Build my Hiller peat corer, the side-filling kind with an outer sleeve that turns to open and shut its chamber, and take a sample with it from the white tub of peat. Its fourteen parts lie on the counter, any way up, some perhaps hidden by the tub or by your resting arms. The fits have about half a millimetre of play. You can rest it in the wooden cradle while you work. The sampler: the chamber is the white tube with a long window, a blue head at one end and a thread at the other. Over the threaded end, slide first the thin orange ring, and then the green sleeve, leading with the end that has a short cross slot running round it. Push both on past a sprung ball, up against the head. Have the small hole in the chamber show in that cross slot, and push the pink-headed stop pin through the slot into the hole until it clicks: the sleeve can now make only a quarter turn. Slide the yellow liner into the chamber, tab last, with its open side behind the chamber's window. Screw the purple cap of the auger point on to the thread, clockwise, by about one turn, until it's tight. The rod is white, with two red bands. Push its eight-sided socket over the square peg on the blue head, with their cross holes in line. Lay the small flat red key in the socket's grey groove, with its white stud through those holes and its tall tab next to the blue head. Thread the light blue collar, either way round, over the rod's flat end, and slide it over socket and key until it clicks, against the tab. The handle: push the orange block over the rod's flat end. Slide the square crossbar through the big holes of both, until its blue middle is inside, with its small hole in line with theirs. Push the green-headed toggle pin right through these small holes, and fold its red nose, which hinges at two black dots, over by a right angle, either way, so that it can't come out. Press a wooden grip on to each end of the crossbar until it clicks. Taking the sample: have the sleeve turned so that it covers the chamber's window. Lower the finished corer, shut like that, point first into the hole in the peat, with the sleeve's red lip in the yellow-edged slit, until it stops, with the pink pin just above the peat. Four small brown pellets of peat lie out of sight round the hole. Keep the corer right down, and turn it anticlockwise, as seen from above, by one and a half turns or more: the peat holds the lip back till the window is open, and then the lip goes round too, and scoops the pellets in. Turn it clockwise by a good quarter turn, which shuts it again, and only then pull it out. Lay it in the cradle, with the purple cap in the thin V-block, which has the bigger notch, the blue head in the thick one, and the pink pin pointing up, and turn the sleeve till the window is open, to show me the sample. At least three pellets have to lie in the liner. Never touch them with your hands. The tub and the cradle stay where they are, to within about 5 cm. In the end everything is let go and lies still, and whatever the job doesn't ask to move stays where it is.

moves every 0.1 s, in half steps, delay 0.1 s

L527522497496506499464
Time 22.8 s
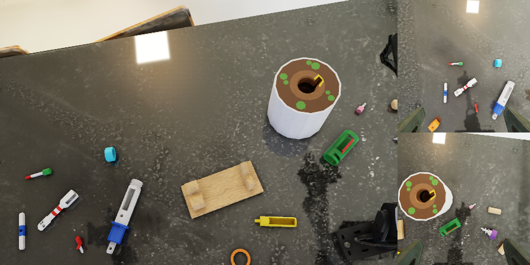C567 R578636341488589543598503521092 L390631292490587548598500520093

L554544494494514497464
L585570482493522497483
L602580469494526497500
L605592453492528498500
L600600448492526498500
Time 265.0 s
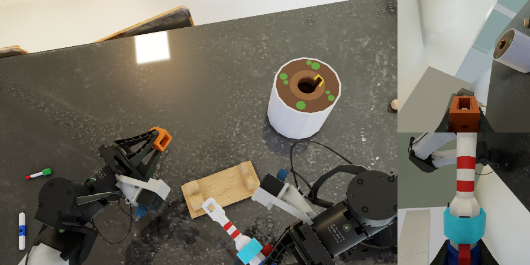C567 R507633248416525451518597519030 L470642308578491562528593478026

L578446373586544521490
L561462388568532515490
L550470400555526511490
L528480432536516505490
L512486462522508502490
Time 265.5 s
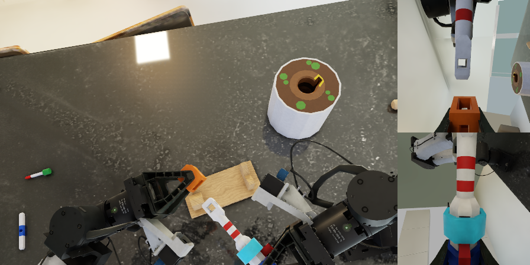C567 R507633248416525451518597519030 L485633289592479534517597516026

L502490478512506500490
L500488480508506500490
L500488482507506497490
L500488482507506497490
L501492484504506499490
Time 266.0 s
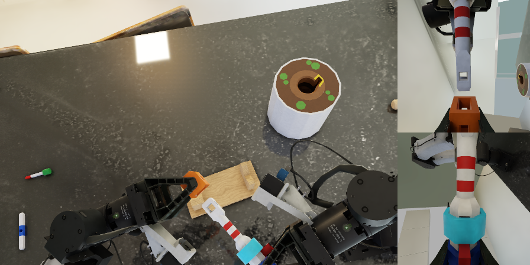C567 R507633248416525451518597519030 L485632287592477532516596522026

L502496488
L502498492
hold
hold
hold
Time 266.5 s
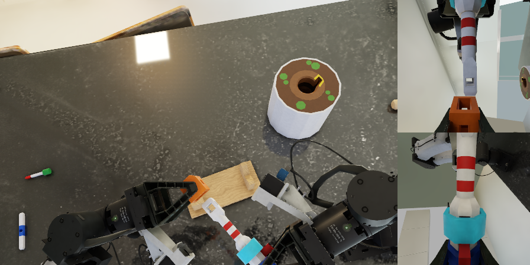C567 R507633248416525451518597519030 L486631285593476529517596523026

hold
L502506498496498497490
L503510494495496495490
L503508496495494495490
L501504504495492495490
L501496506497492495490
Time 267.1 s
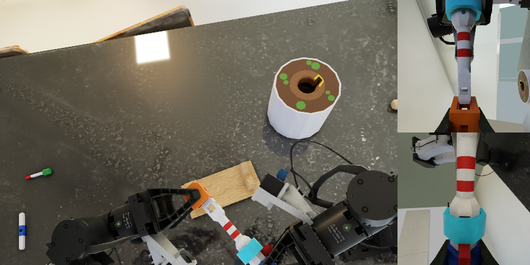C567 R507633248416525451518597519030 L487633282593476528518596522026

L501496506496494497490
L499496506
L499496506
L499496506
L499498506
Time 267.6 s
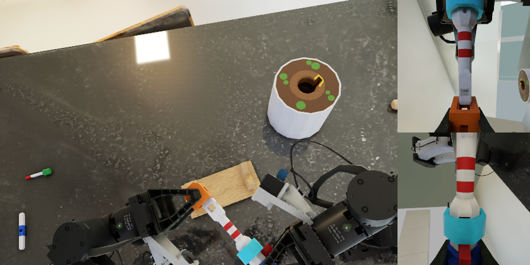C567 R507633248416525451518597519030 L487632282592475530519596522026

L499498506
L499498506
L499498506
L499498504
hold
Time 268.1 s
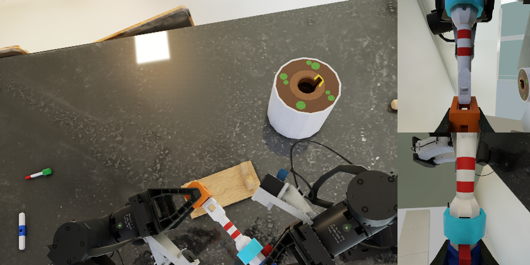C567 R507633248416525451518597519030 L487632283592475531519596522026

hold
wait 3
L502498500
L504498499
L505498497
L505498495
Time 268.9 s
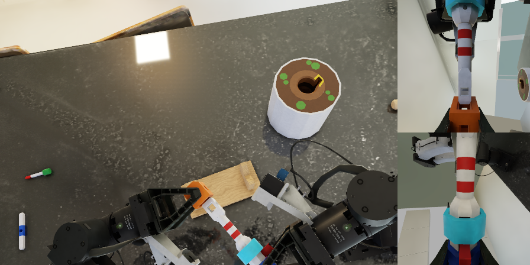C567 R507633248416525451518597519030 L487632283592475531519596521026

L505498497
L505498497
L503498496
hold
hold
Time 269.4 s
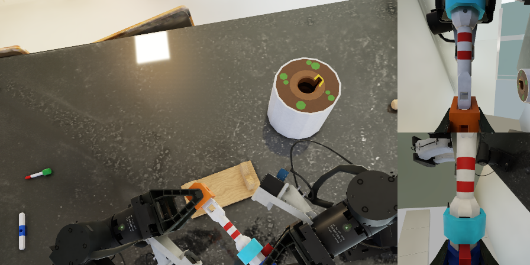C567 R507633248416525451518597519030 L488632282592475532519596520026

L503498496
L503498496
L503498494
L503498494
L505498493
L508498491
L511498488
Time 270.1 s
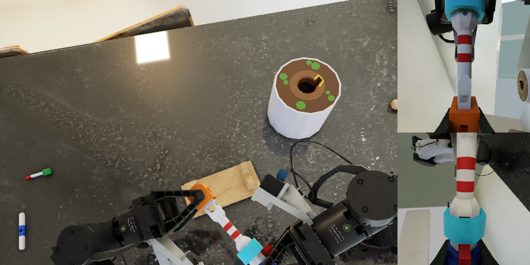C567 R507633247416525451518597519030 L488632282591475532519596521026

L511498484
L509498487
L508498489
L511498488
L511498488
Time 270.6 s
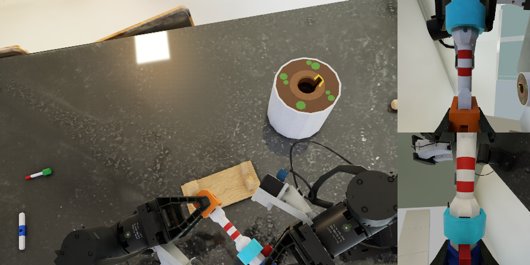C567 R507633247417525451518597519030 L491633279592475531519596520026

R498498502 L509498487
R497498506500504500490 L509498487502502498490
R497498506 L509498485
R494498509502506502490 L509500483502506500490
R491500513502508502490 L510502482504510501490
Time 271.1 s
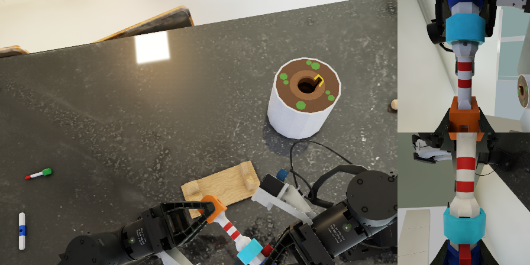C567 R507633247417525451518597519030 L492632277591475532519596521026

R493500513502508500490 L507502483504510501490
R493500513502508500490 L507504483504510503490
R493502513502508500490 L509506483502510502490
R493502513502508500490 L507504483502510502490
R493502513502508500490 L507504483502510502490
R493502513502508500490 L507504483502510502490
R493502513502508500490 L507504483502510502490
R494502511502508500490 L507504483502510502490
R497502507502504500490 L504502489502506500490
R500502502500500500490 L501500496500502500490
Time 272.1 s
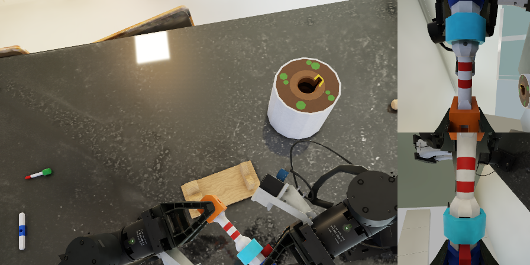C567 R507633247416525451517597519030 L492632277591474532519596521026

L501500496500502500523
L501500496500502500523
L501500496500502500519
R503502494 L494500511498494500500
R506500489498492500490 L493498517498490498500
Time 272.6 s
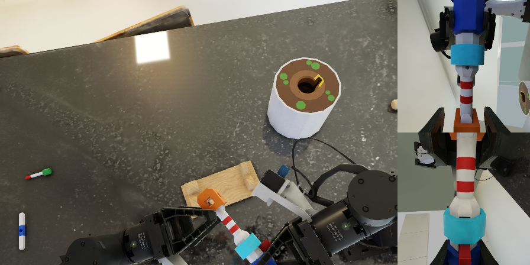C567 R506633249414525455518596519030 L494632274593475526520596521047

R506502489498492500490 L493498517498490498500
R506500489498492500490 L471504513498488498500
R504502491 L450508505498490500500
R503502494 L422508524495480503500
L410504546493472507500
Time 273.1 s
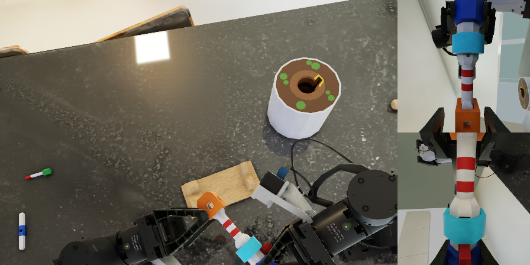C567 R506633248416524452517597519030 L487632275592476532518596522048

R474502517513500509490 L388492564488462510500
R450500537523500519490 L374486571483456513500
R421508570541502528490 L361482567482450511500
R411514589554502535490 L360472558482450509500
R416524608566500537490 L363494553476450506500
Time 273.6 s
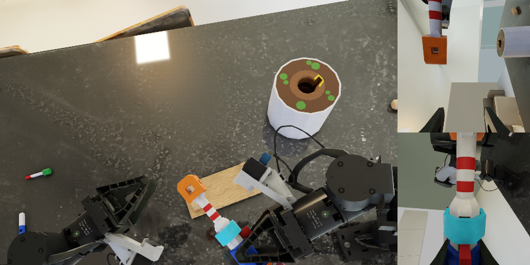C567 R496631256412519456505595530030 L461636290577494564500600509048

R424530616572500538490 L368514552473452505500
R441536625576500537490 L371538544465452501500
R453538627579500536490 L371544536464454497500
R470548631579502532490 L371546524463454491500
R481552631582502530490 L371550516462454488500
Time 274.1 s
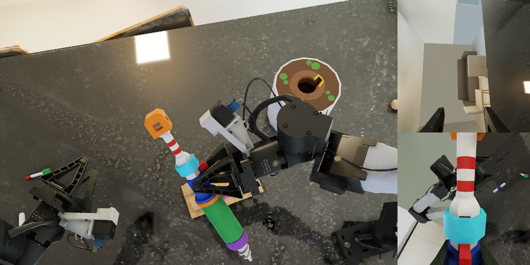C567 R481638286406511469485571569030 L430648299545519587499598479048

R499556630583504526490 L373558504461454482500
R509562630583506524490 L373558494463454479500
R522560618579506522490 L376562478465452471488
R528558607576506519490 L378562468466452467488
R529552583565504513490 L385562451471450460494
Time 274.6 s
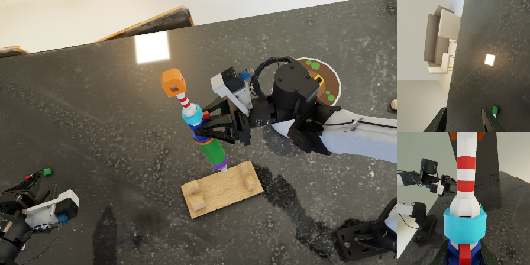C567 R481651316402505480482525595030 L401667295513546588528583452039

R528544567555504509490 L389562440474446456500
R515524536538502505490 L402558426479444449500
R505508515524500505490 L414560416484442444500
R498498502514498503490 L429552413493440442500
R496498501508500502490 L442546411499440441500
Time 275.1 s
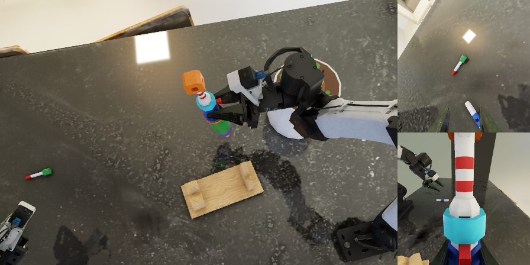C567 R486658327402504483483497598030 L379687275495567574581547464036

R495500503 L460538415510438441500
R495502505 L469532417515436442500
R495500505 L481526431522440449500
R497502506 L489528443524444452500
R497500504 L498534477523464468500
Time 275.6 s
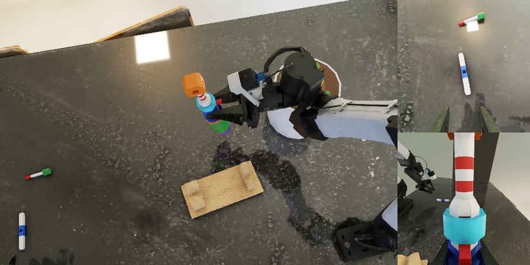C567 R486658327402504483482495598030 L373695257487568572599514505036

R497502504 L505540507518482479500
L509526518514492489500
L511508516512494490500
L511500514510496492500
L508496512509498496500
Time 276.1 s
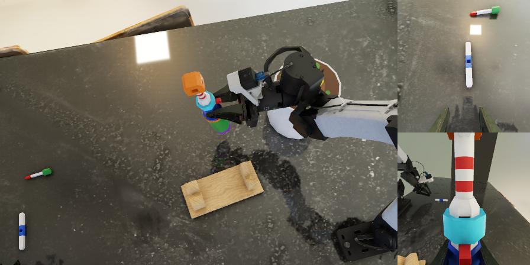C567 R486658328401504484484495599030 L373701255485566573598503517036

L506496509509500498500
L506496509509500498500
L504496509508500500500
L503498507
L501498504
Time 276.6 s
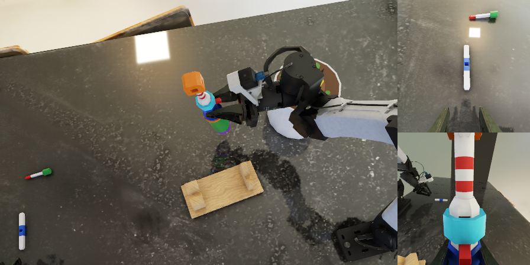C567 R486658328401505484484495599030 L374701256485564575598501518036

hold
hold
hold
hold
L500512512
L499522524
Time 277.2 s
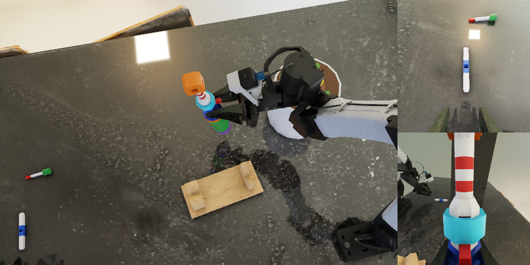C567 R486658328401505484484495599030 L373701257485563576598502518036

L504530533500500492500
L506530530498496487500
L507526518497494485500
L504526511497492485500
L498526508496492489500
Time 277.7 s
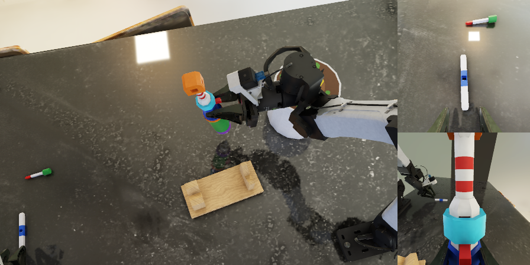C567 R486658328401505484484495599030 L373705263486562578599504515036

L501520504494494491500
L504520503494494491500
L497520504495496495500
L498520502495496495500
L502520502493496495500
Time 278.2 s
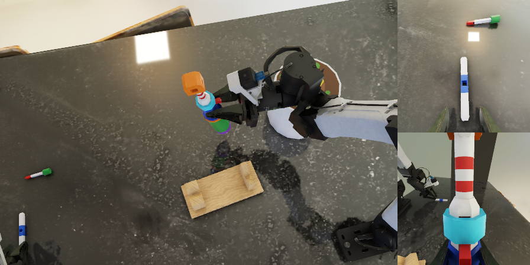C567 R486658328401505484484495599030 L372707266486561578599502516036

L499520504493496495500
L499522504493496495500
L498520500493496495500
L501514496495494495500
L499510494494496497500
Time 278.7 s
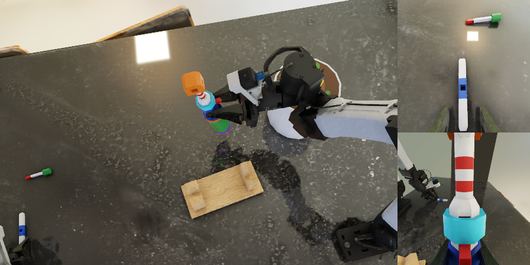C567 R486658328401505484484495599030 L372709268487562577599501516036

L499510494494496497500
L497508493494498499500
L497508493494498499500
L497508493
L499506496
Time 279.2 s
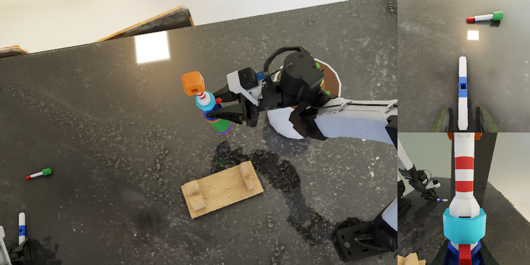C567 R486658328401505484484495599030 L372710268487563577599500517036

L498502498
hold
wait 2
L496498499
L496498501
L494496501500500502464
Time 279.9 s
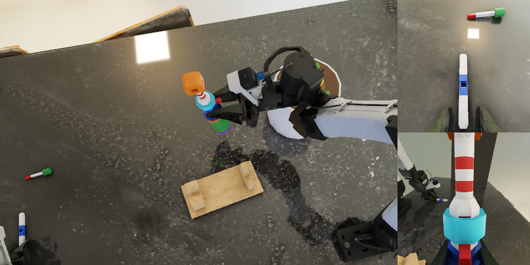C567 R486658328401505484484495599030 L372710267487564576598500517036

L494496501500500502464
L494498501500500502489
L494498501500500502491
L494498501500500502491
L494498501500500502491
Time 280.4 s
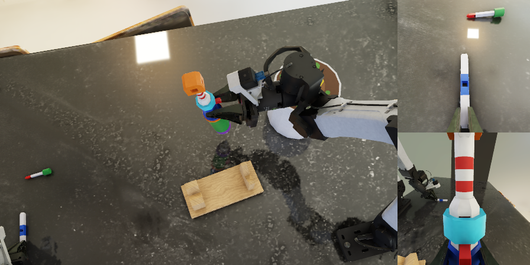C567 R486658328401505484484495599030 L372710267487564576598499517009

L494498501
L494498501
L496498501
L496498501
L498498500
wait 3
L498474500
L498448500
L489424535500496500491
L478412571498492502491
L492420606502482490491
